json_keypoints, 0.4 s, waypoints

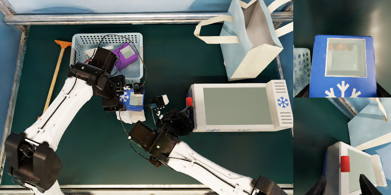R 314 -116 152, 76 -47 -45, -1 -70 71, 54. L 376 93 102, -2 -39 -92, -100 1 2, 81. Camera 150 -1 853, 29 1 -96, 0 -100 -1
{"right": {"points": [223.4, -59.7, 206.9, 314.5, -90.1, 126.1, 314.0, -141.9, 178.7]}, "left": {"points": [378.6, 138.8, 212.6, 325.9, 93.2, 102.8, 426.4, 91.9, 101.1]}}

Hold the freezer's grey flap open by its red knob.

{"right": {"points": [252.9, -91.8, 186.5, 344.6, -120.1, 105.6, 345.3, -171.8, 158.1]}, "left": {"points": [378.7, 138.8, 212.8, 346.7, 92.9, 102.5, 405.9, 92.1, 101.6]}}
